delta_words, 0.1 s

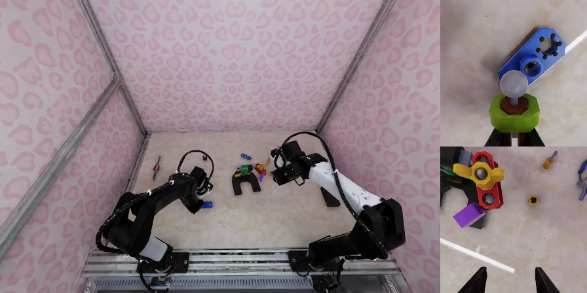R 264 731 445, -11 93 35, 91 -4 41, 47. L -130 834 346, 2 100 2, 71 0 -71, 20. Camera 872, -1 75 66, 100 1 0

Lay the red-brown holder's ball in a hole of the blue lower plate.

R right 0 close 1 L left 6 down 3 near 9 tipnear 2 ccw 1 tipleft 1 close 20
